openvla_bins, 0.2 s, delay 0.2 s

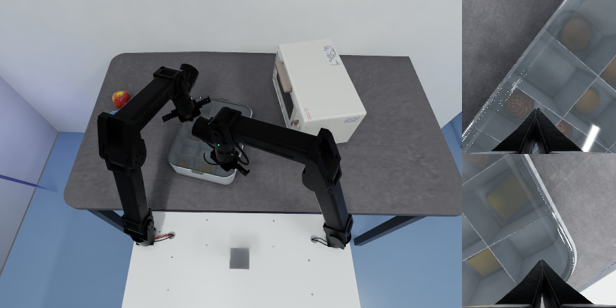R -16 43 873, 1 47 88, 72 61 -34, 0. L -141 -121 965, 8 34 94, 91 -40 6, 0. Camera 885, -2 -48 -88

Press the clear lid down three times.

126 121 116 128 127 128 0 128 128 128 127 127 128 0
